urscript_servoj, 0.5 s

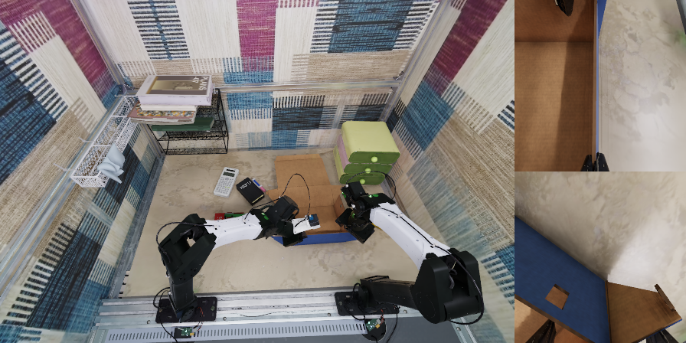R joints 9 74 51 -60 8 58, 223 -297 90, 10 -12 -99, -76 -64 0, 69. L joints -55 106 67 -11 23 25, 212 -116 91, 1 -71 -70, -100 -3 2, 2. Camera -109 46 883, 63 0 -78, -3 -100 -3
servoj([0.1568, 1.2947, 0.8840, -1.0553, 0.1380, 1.0180]) # right
rq_move(67) # right
servoj([-0.9637, 1.8466, 1.1696, -0.1931, 0.3966, 0.4334]) # left
rq_move(248) # left

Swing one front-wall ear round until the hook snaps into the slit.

servoj([0.1059, 1.2897, 0.8755, -0.9934, 0.0852, 0.6790]) # right
rq_move(118) # right
rq_move(255) # left
